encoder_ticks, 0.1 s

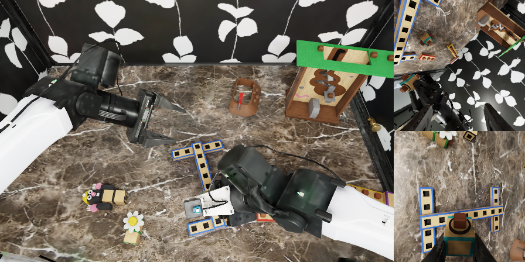R joints 55 73 52 -36 -3 -49, 179 -33 145, 26 48 -84, 92 15 37, 31. L joints -19 90 79 -46 53 -80, 303 58 253, 5 -86 -51, 69 -34 64, 64. Camera 1 5 712, 53 1 -85, 0 -100 -1
2675,2879,2641,1637,2015,1492,31,1834,3072,2941,1529,2647,1133,64

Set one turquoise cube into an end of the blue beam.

2719,2929,2685,1491,2054,1533,0,1834,3072,2942,1529,2648,1133,65
